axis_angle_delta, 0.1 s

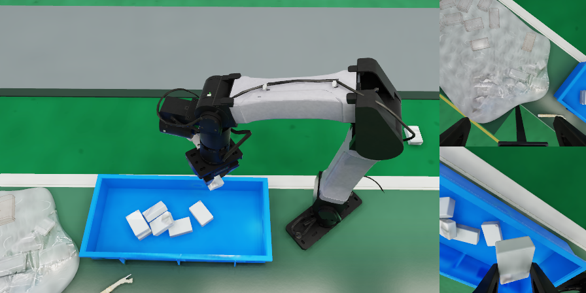R 200 -125 114, -3 7 -100, -9 -99 -7, 35. L 275 354 295, 44 0 -90, 1 -100 0, 92. Camera -88 72 800, 42 -32 -85, -60 -80 0

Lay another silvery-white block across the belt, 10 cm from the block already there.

right position: 0.0 -8.8 0.8; rotation: -0.52 0.81 -0.25 3.8; gripper: 2.5
left position: 0.0 0.0 0.0
